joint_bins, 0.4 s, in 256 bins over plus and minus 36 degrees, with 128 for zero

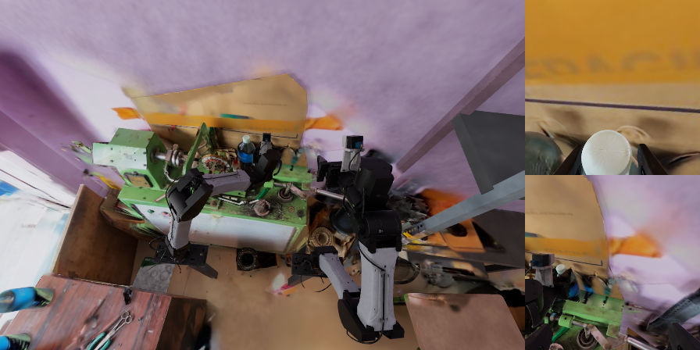R joints 9 49 87 -59 -2 -1, 230 -241 515, 92 16 -36, 18 -98 0, 93. L joints -49 113 76 17 -50 -16, 446 -31 280, 97 5 -22, 5 -100 -1, 43. Camera -149 -46 1033, 51 2 -86, 8 -100 2

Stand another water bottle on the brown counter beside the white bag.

128 128 128 128 128 128 252 129 127 128 126 129 127 0
